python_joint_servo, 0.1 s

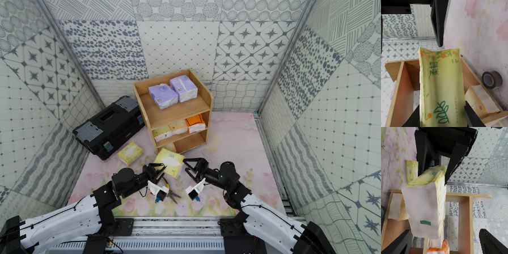R joints 39 48 19 27 -24 -94, 199 -50 231, 43 90 -6, 0 6 100, 83. L joints -53 46 23 7 -3 91, 200 55 202, 61 -75 -27, -17 21 -96, 43. Camera -107 -65 881, 63 0 -78, 0 -100 0
right.servo_j([0.688, 0.846, 0.325, 0.465, -0.427, -1.637])
right.gripper.move(0.083)
left.servo_j([-0.930, 0.800, 0.405, 0.124, -0.046, 1.586])
left.gripper.move(0.043)

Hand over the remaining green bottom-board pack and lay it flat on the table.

right.servo_j([0.655, 0.775, 0.277, 0.361, -0.469, -1.639])
left.servo_j([-1.035, 0.590, 0.424, -0.202, -0.234, 1.505])
left.gripper.move(0.000)
